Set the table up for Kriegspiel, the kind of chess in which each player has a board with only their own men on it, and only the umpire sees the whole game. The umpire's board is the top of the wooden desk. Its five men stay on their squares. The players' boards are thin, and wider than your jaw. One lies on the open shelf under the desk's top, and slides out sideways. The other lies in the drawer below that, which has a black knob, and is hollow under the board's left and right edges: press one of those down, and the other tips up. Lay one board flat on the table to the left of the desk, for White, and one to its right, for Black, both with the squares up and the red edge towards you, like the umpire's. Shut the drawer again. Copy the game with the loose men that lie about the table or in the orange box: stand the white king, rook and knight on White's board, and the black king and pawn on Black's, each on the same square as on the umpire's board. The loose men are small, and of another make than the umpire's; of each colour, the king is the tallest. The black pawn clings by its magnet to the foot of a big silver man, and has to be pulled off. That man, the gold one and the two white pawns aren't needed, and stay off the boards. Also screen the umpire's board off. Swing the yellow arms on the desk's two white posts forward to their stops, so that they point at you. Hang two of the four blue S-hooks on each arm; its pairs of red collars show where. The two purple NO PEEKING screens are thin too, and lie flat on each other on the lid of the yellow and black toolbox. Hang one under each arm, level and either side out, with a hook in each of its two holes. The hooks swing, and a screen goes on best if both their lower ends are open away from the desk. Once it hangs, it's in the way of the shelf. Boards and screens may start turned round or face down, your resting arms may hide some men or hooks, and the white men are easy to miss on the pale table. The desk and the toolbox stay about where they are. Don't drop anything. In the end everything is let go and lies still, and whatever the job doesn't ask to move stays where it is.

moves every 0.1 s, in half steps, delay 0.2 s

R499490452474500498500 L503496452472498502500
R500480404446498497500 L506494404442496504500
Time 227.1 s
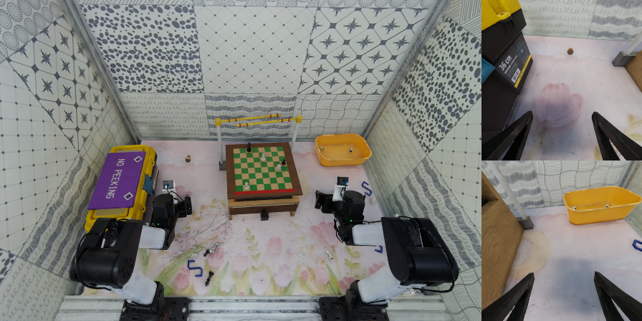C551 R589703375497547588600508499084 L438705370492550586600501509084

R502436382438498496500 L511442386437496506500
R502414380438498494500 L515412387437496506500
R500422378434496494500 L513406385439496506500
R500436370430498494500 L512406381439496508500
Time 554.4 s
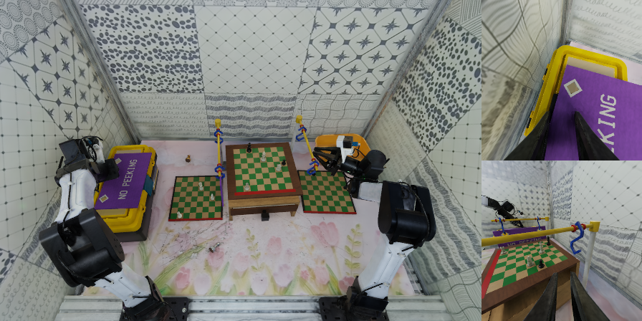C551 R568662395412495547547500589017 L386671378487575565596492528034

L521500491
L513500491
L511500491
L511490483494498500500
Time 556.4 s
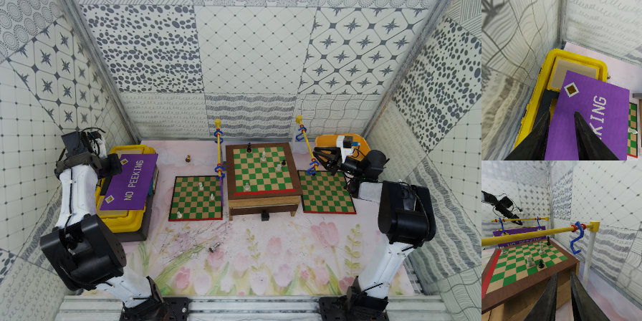C551 R568662395412495547547500589017 L391665377488577563595492529034

hold
L499488510498496532488
L497474518494490562488
L524464532495492584493
L544464537494496594500
L554470532496496594500
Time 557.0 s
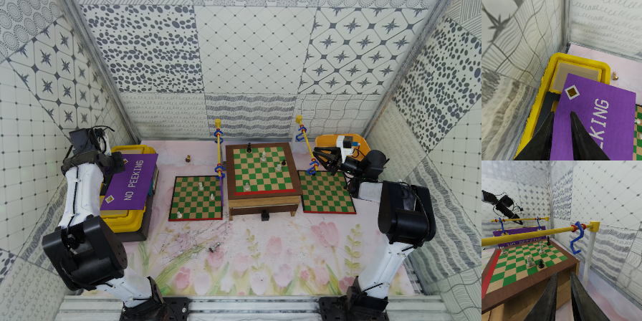C551 R568662395412495547547500589017 L393662379475575562595507530022

L556470530498496594500
L559466518502496592500
L561456510508496593500
L564462498510496591500
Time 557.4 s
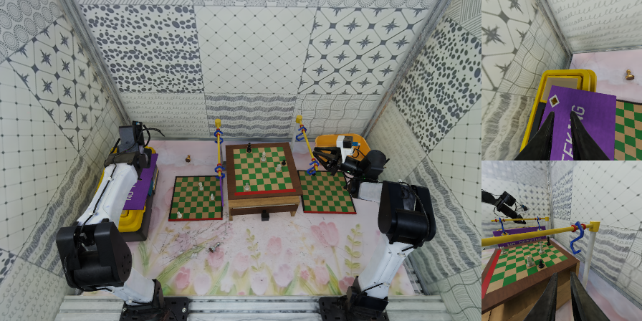C551 R568662395412495547547500589017 L408659386450560563585548522022

L567464492512494587500
L557482484509492585500
L552498477507490583500
L532528474497490580500
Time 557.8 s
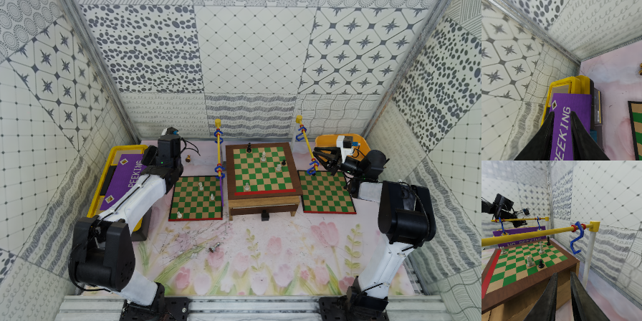C551 R568662395412495547547500589017 L423658387434533567558579518022

L520552475487492577500
L490558475478490567500
L472556474472490558500
L463536486479490541500
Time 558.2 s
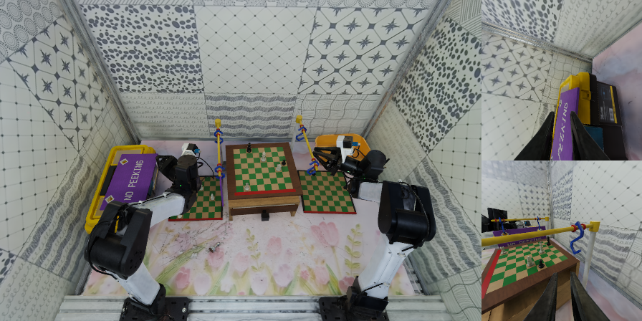C551 R568662395412495547547500589017 L429666385426510567523597511022

L460518497488494527500
L468504500497496514500
L484506499497500508500
L498510500
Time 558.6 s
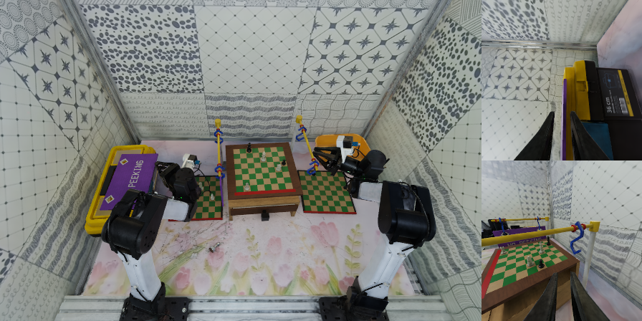C551 R568662395412495547547500589017 L425672384422501563502600500022

L502514500
L502516500
L502516500
L502516500
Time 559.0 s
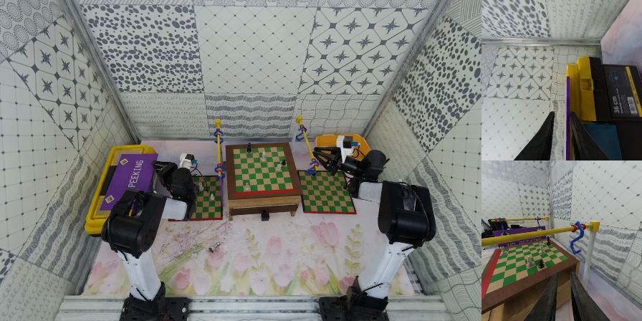C551 R568662395412495547547500589017 L423671384421500562500600500022

L500516498
L500510498
L498506498
hold
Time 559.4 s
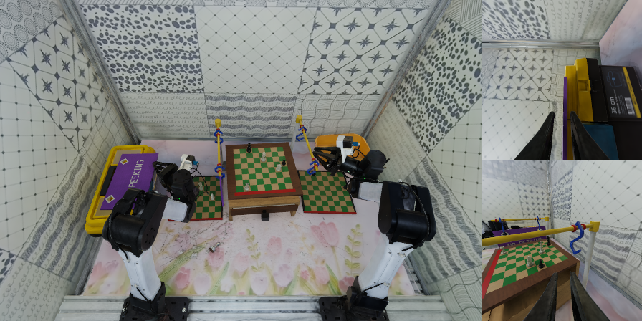C551 R568662395412495547547500589017 L424672384423500563499600500022

hold
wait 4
L493504510
L487506519498502500500
L478504527
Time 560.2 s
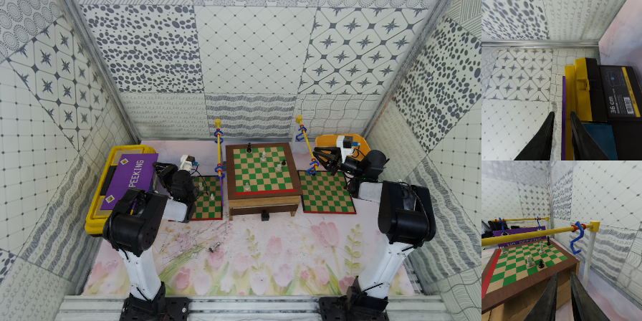C551 R568662395412495547547500589017 L423673384423500564499600499022

L476496533
L478488533504502498500
L478486531506500498500
L489488521
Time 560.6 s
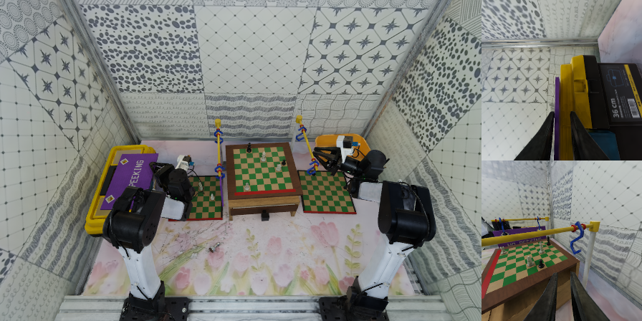C551 R568662395412495547547500589017 L419675386422501563498600497022

L497490516
L503490512
L505490512
L505490510
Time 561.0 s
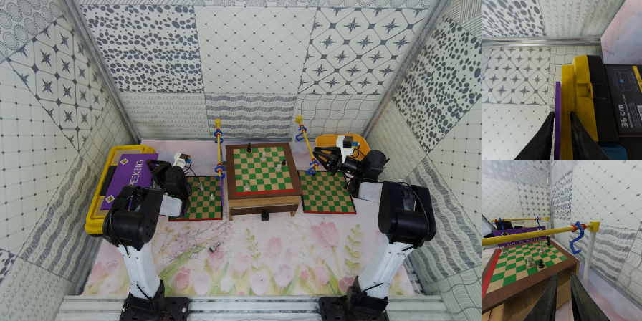C551 R568662395412495547547500589017 L416674388422500562498600498022

L503492508
L504496504
L502498502
hold
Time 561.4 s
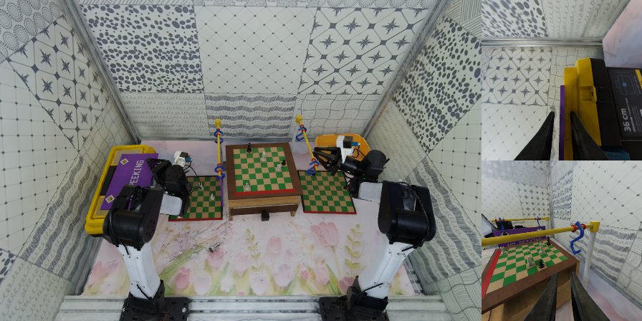C551 R568662395412495547547500589017 L416673389422499563499600500022

L500498502500500500478
L502498500500500500478
L500498500500500500493
hold
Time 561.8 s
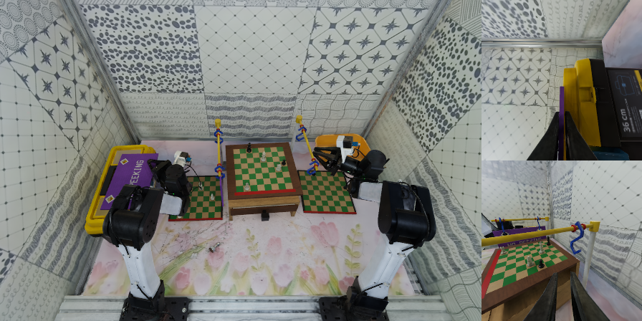C551 R568662395412495547547500589017 L416673389422500563499600499006

hold
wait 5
R508468474476498504521 L500470498502500500496
R515434449453494511521 L500444496504500498496
R519394417441496514512 L524410496514528501496
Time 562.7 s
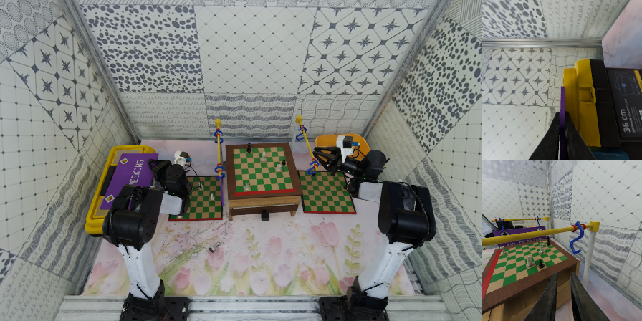C551 R568662395412495547547502589021 L416673389422500563499600499005

R517368395439498518500 L548382497524556504496
R496386379435498520500 L580382465530580506496
R478414374428496523500 L604398437529592512496
R460440371426496523500 L622418412527592514496
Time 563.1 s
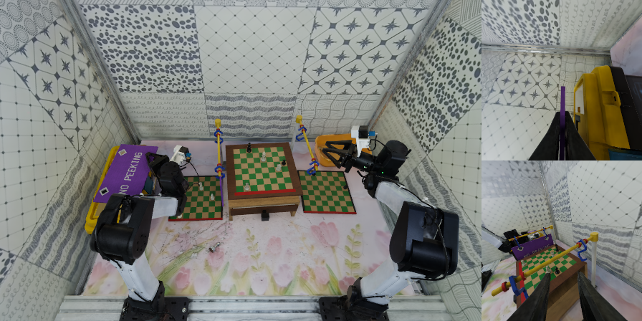C551 R572644384413500548547521586037 L419660388432495573500600507005

R450448367428498521500 L635424402531592512496
R443452362431500520500 L645436399531588514496
R441452362433500516500 L645448397531584514496
R439456364435502514500 L647456399529580514496
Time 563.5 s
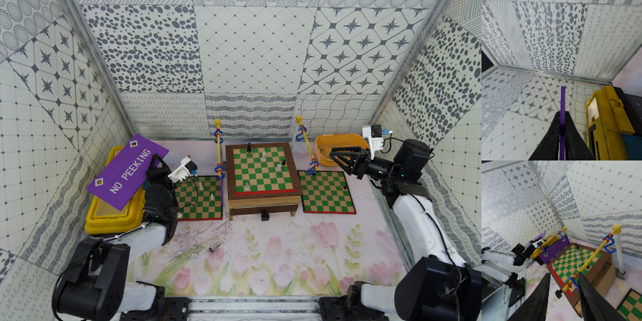C551 R567631364412506548544548576037 L434648373469481593502598520005

R441464366433502514500 L649458399529576514496
R444472372433504510500 L649460401529574514496
R448474380433504508500 L649464401527572514496
R452468405446502505500 L645466399527572514496
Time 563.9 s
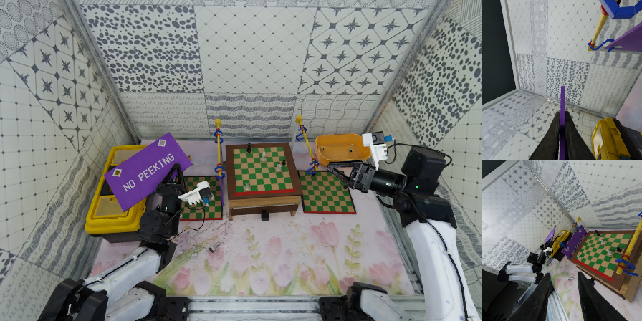C551 R557621343411513545541568561037 L457641358510467594508594532005

R457466423458502501500 L641464393529570514496
R455478449462502500500 L637466389529570514496
R454488465464502498500 L638468387527570514496
R449498479476498500500 L636466386527570512496
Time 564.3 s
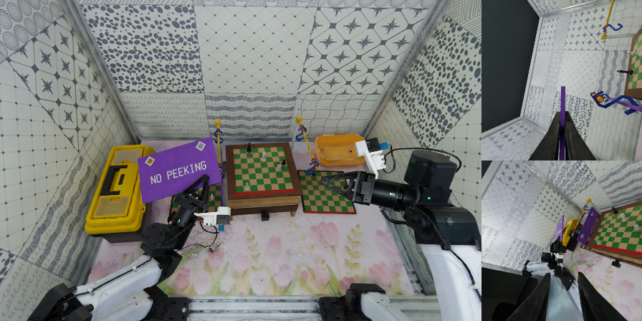C551 R548614328410521538538581546037 L481635344547458578517591538005

R449500489490494501500 L633458388527568510496
R468496498 L623452394528564506496
R486494507 L613450395528560504496
R497490510506504502500 L581452419522544499496
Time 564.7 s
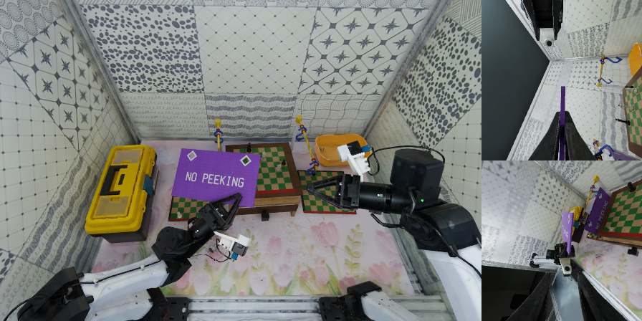C551 R539614322408526530536585538037 L504633327575457550526589538005

R500492506506504502500 L556456439518530495496
R500494502506502502500 L524468465512514495496
R498494502 L509480483508504495496
R498492498 L499486492506500496495
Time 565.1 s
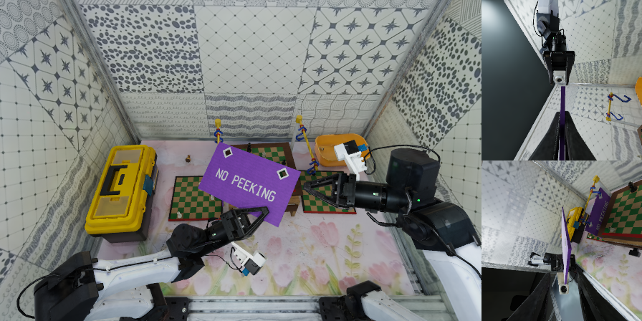C551 R538614323409526531537585537037 L518627316586455526534586538005

R498492496 L498486494504500496496
R500494494 L498486496504500496496
R500496496 L498486496504498496495
L498488496
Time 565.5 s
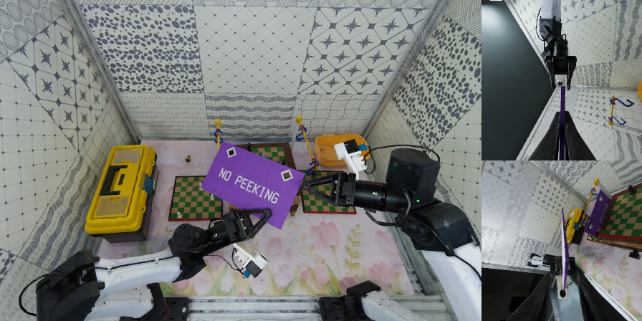C551 R538614324409525532537585538037 L519626314586455524535586539005

L496490498
L496492502
L496494502
L496494502
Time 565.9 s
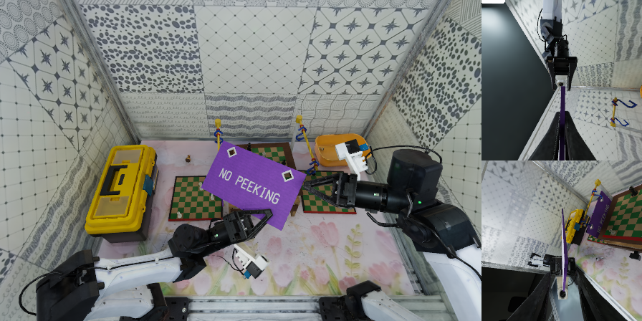C551 R538613323409524532536585539037 L519626314586454523535585540005

L496496502
L498498502
hold
hold
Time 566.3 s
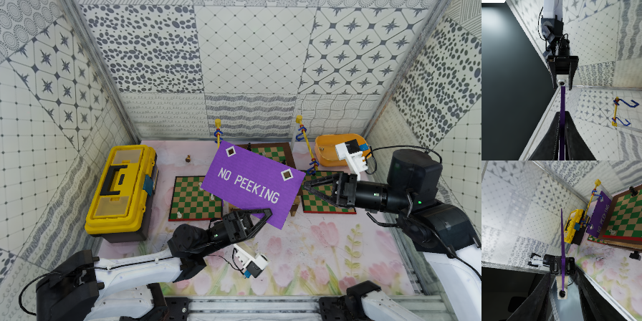C551 R538613323409524532536585539037 L519625314585453523536584541005

hold
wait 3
R491500509502502502500
R481498521504506502500
R470500524504506502500
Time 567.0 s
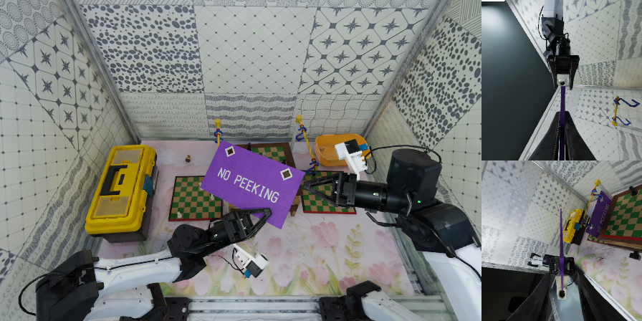C551 R538613323408524532536585539037 L519625314585453524536584541005

R468502528502508502500
R470502526502508502500
R472502524502508502500
R473504518502504502500
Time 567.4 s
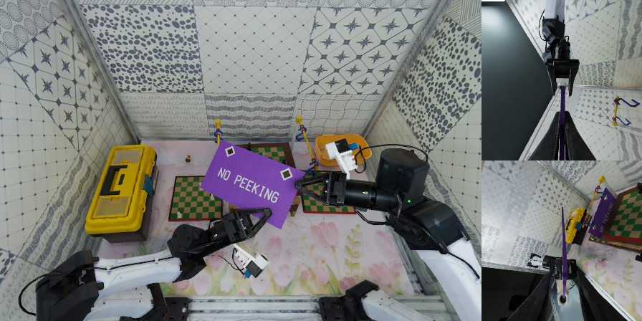C551 R532614324408524531536585539037 L519625314585453524536584541005

R473506512500502502500
R483504509
R493500510
R499498510
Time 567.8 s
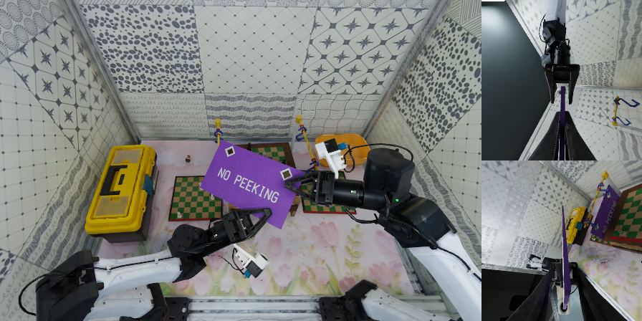C551 R528616325408525530535585539037 L519625314585453524536584541005

R501498510
R499498508
R500500506
R500500506
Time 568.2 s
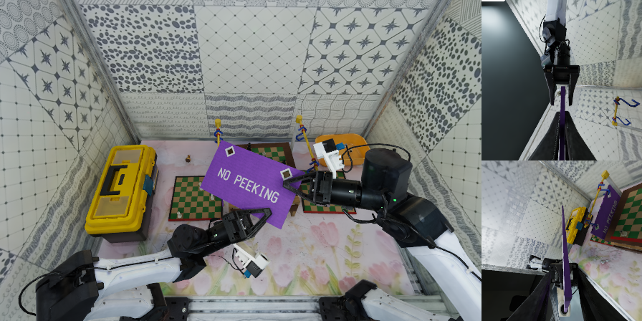C551 R527616326408524530535585539037 L519625314585453524536584541005

hold
hold
R500498500502500500462
R500500498502498500462
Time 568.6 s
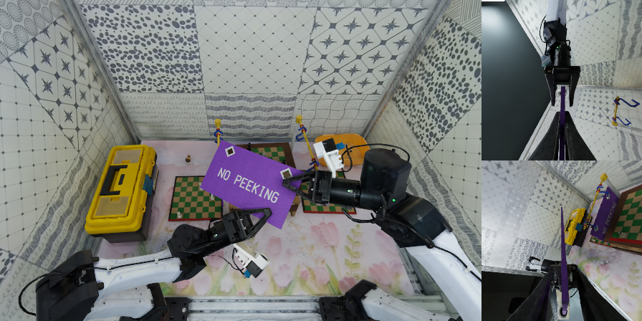C551 R527616326408524532536585539037 L519625314585453524536584541005

R500500498500498500483
hold
hold
hold
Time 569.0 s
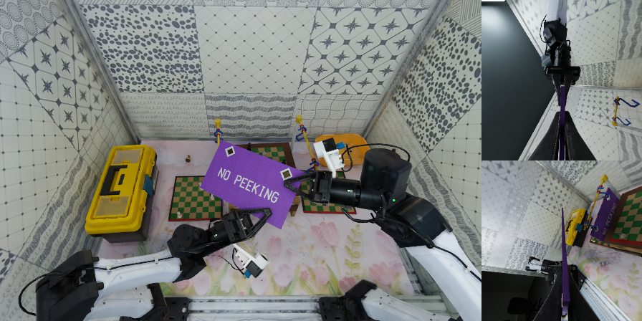C551 R527616327408524532536585540005 L519625314585453524536584540005

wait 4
L500500500500500500520
L500500500500500500520
L500500500500500500515
hold
hold
hold
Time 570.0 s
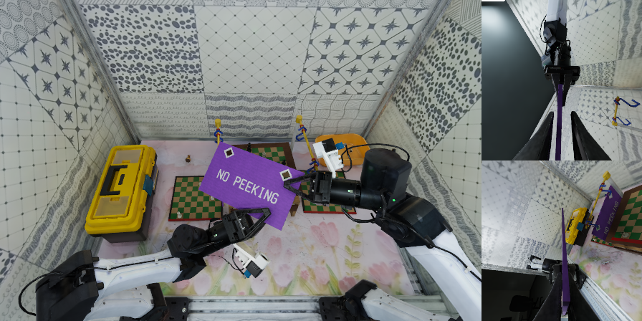C551 R527615326408523530534585539005 L519625314585453523536584540024

L476508492500502498500
L453514485502502496500
L445530486500502500500
L452542493496500504500
R539498523519520489496 L476538500496500506500
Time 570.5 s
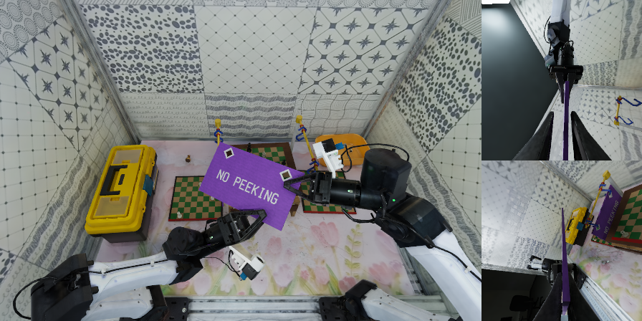C551 R527616326408524530534585539005 L515625312584451522538583542024

R577498543535538478496 L492530501494502506500
R616488564550556471496 L490534531462510504500
R643484579558570464496 L480534557432518500500
R643472575561570462496 L464540594406518498500
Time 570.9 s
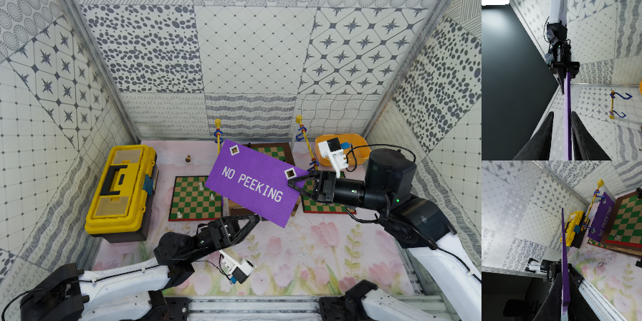C551 R532616329411525539541581541005 L510628312585452524536584540024

R642466573563568460496 L461544610392518497500
R642464573563568458496 L456538615388516495500
R645462576563570456496 L455534611388516491500
R645478578559570452496 L453540609388516489500
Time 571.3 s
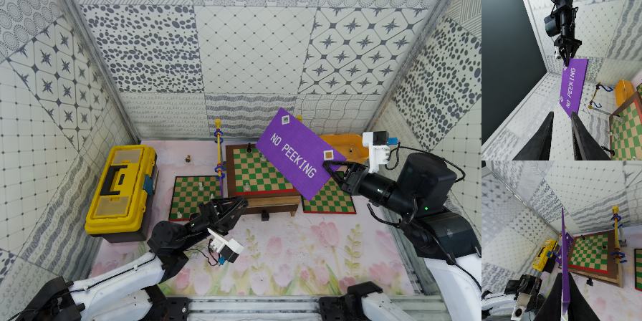C551 R556613342438523575570560540005 L502630326583460539540591507024

R643488577557570450496 L453546607386514489500
R610534573543558453496 L453552607385514487500
R576566567533548456496 L451556603385512485500
R536596558519534461496 L448558599385510481500
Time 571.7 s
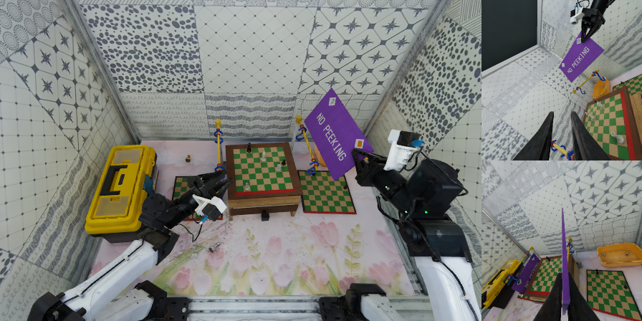C551 R578617354472515595591534521005 L492629345581475553547582467024

R511608553512524467496 L446560593385508479500
R491608548508518470496 L444564589389506477500
R481612545506516474496 L444566585391504475500
R472596532503512478496 L447566577401502476500
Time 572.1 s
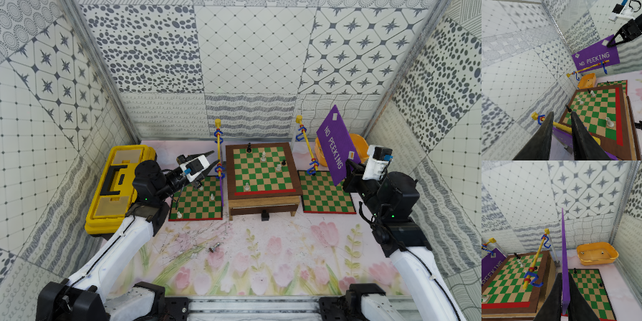C551 R582641363488519597598516509005 L482632363579496561554552434024

R467580522503510480496 L447560571409500476500
R461540512507504486496 L456538553437500482500
R458518503509498491496 L465518542459498485500
R476492502512500495496 L481512519475502490500
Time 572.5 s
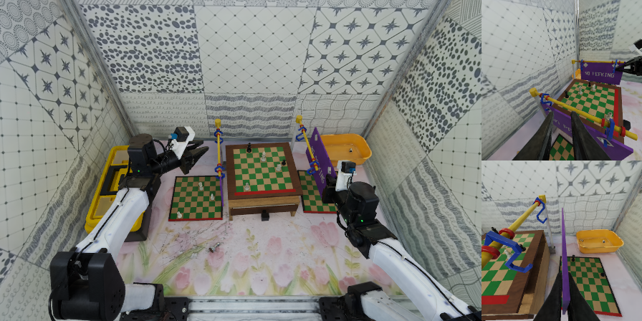C551 R575664367491530595600504508005 L472637378577513562560516422024

R492482503512502497496 L492512505482504493500
R504482504510504499496 L496516500486504495500
R504486504508504501496 L496516500488504495500
R502488502506504500496 L496516502490502497500
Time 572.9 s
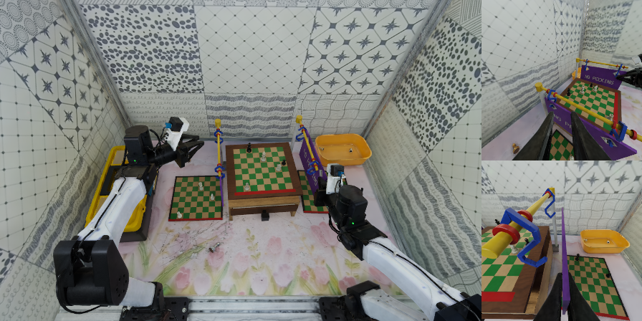C551 R571666367490529595600501510005 L469637382577517561562505421024

R502488502506502500496 L496514502492502497500
R500492502 L496512502494502498500
R500494502 L498506502
hold
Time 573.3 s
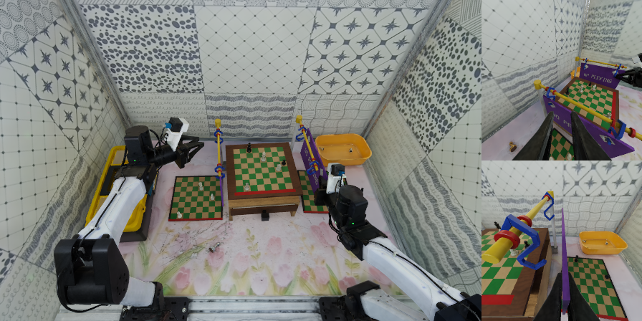C551 R571665367491527596600501509005 L469638382578518560561502421024

hold
hold
hold
hold
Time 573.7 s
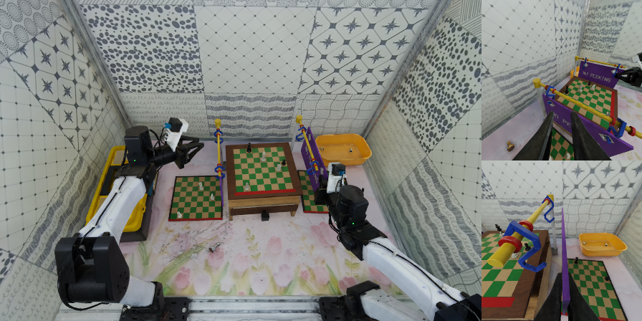C551 R571665367492525596600501509005 L469639382578518560560501420024

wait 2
R494498500500502500496
R490496499
R482492499502500500496
R480488501
R486486501
R494484504
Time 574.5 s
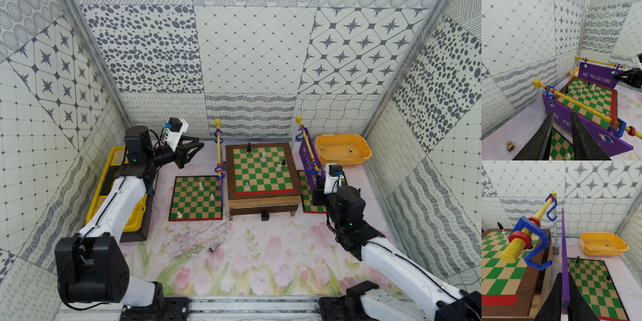C551 R569665367491526596600500509005 L469639382578518559560501420024

R498482504504504504496
R494482506504504504496
R486480503504502504496
R480478503506500504496
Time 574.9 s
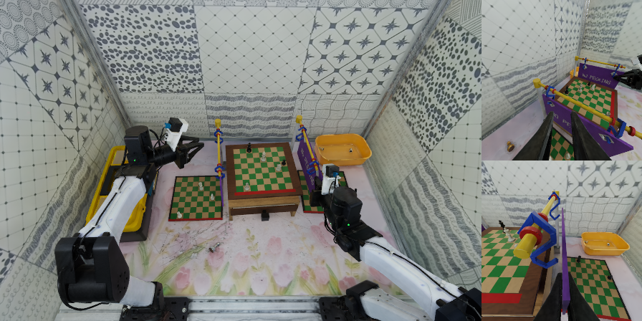C551 R567666367491527596600499509005 L469639382578518559560501420024

R486474503506500506496
R492474505506502506496
R497474508506504506496
R497476508506502506496
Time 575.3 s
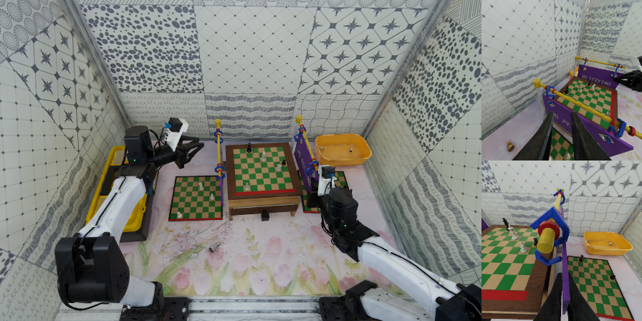C551 R565667366490527596599498511005 L469639382578518559560501420024

R497476508507502508496
R497478508507502508496
R497482508506502506496
R498488506504502504496
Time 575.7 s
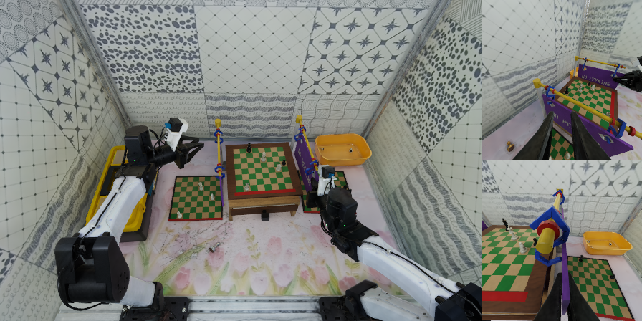C551 R565666366491527596599498510005 L469639382578518559560501420024

R498492504
R498494502
R498494502
R498496502
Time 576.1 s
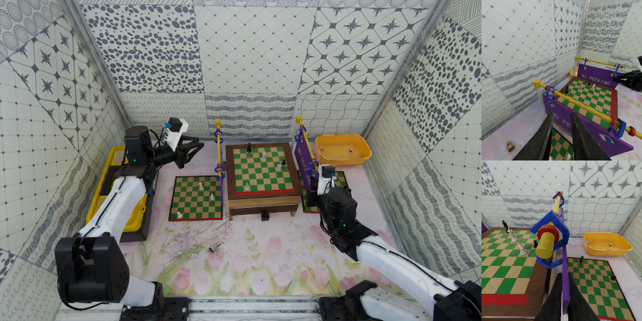C551 R564666367491526596600499510005 L469638382578518560560501420024

hold
hold
hold
hold
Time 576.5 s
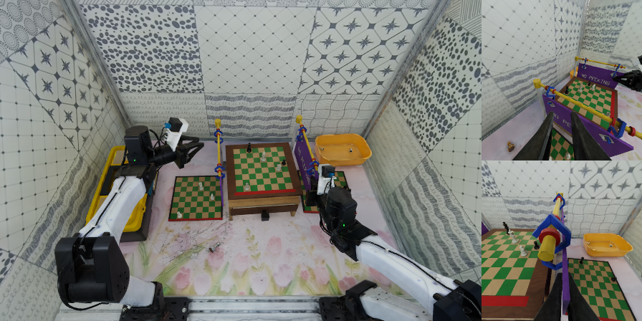C551 R564666367491525596600499510005 L469638382578518560560501420024

hold
hold
hold
R500498500
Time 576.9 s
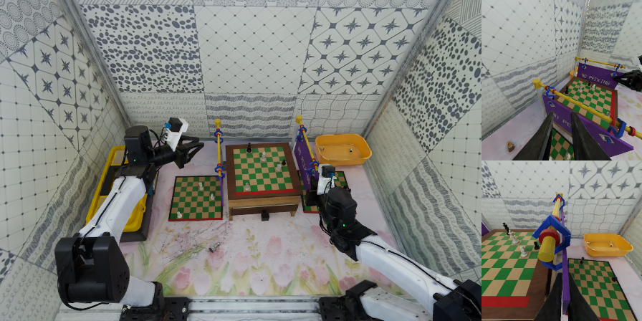C551 R564666367491525597600500509005 L469638382578518560560501420024

R500496500
R498498500
R494498500
R492498499
R494498500
R496498502
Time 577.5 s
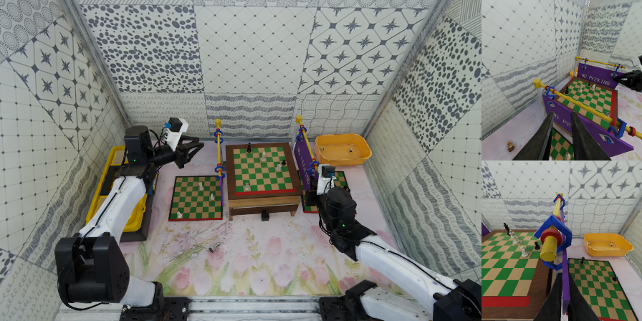C551 R564666367491525596600501509005 L469638382578518560560501420024

R496500502
R496500502
R496500502
R496500500
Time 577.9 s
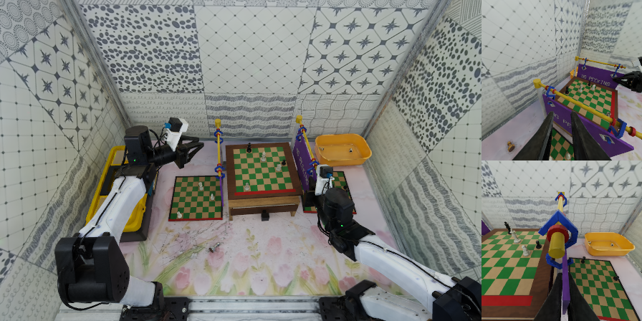C551 R563666367491525596600500509005 L469638382578518560561501420024

R496502500
R496504500
R498508500
R500512500
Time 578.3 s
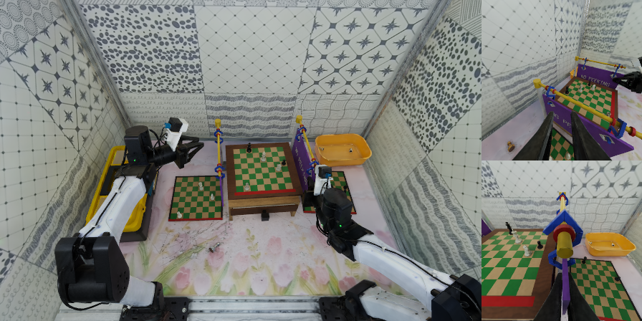C551 R562666367491525597600500509005 L469638382578518560561501420024

R500514498
R500514496
R500512496
R500508498
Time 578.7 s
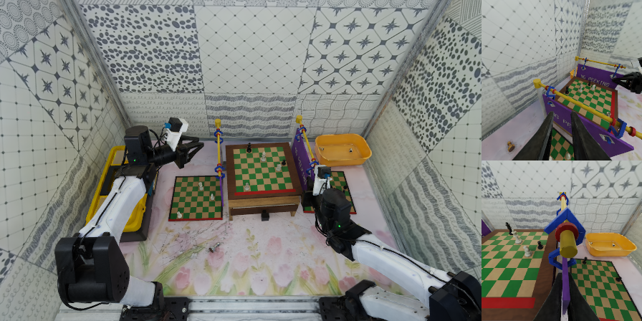C551 R561667367491524597600501509005 L469638382578518560561501420024

R502508498
R502510498
R502508496
R502506498
